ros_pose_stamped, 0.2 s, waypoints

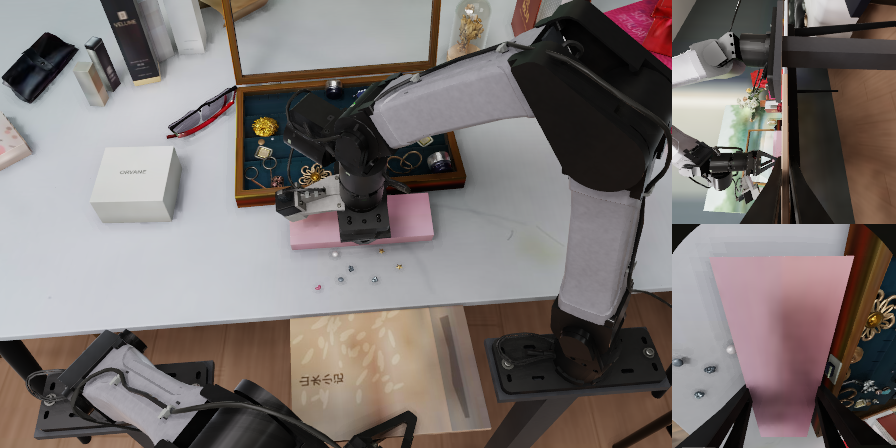R 235 -32 33, 23 -1 -97, 97 0 23, 65. L -55 -63 0, 70 -71 -3, -4 0 -100, 7. Camera -254 19 719, 57 -2 -82, -7 -100 -3
right_pose: {position: {x: 0.2354, y: -0.0324, z: 0.0333}, orientation: {x: 0.702, y: 0.703, z: 0.078, w: 0.087}}
right_gripper: {position: 0.0654}
left_pose: {position: {x: -0.0548, y: -0.0626, z: 0.0002}, orientation: {x: -0.282, y: 0.660, z: -0.648, w: 0.254}}
left_gripper: {position: 0.0068}

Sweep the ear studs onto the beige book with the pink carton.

right_pose: {position: {x: 0.1984, y: -0.0349, z: 0.0287}, orientation: {x: 0.706, y: 0.707, z: 0.011, w: 0.022}}
right_gripper: {position: 0.0637}
left_gripper: {position: 0.0000}
